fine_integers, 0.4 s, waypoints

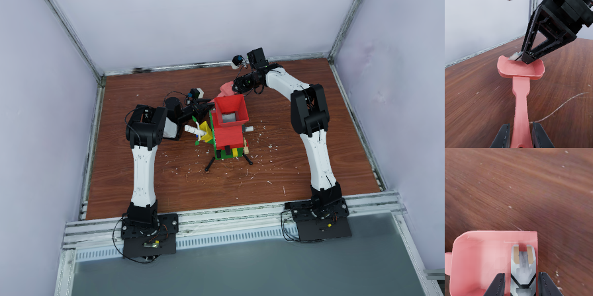R 548 -70 63, 41 47 -78, 52 -82 -22, 27. L 489 57 44, 50 -86 -12, -86 -51 2, 18. Camera -199 45 936, 46 -2 -89, -9 -100 -2
54832,-7019,6261,-25696,-6456,-7699,2745,48916,5654,4438,17019,-9565,14960,1830

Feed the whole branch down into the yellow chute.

55031,-7037,6261,-25589,-6560,-7742,2612,48916,5654,4238,17000,-9538,14943,0
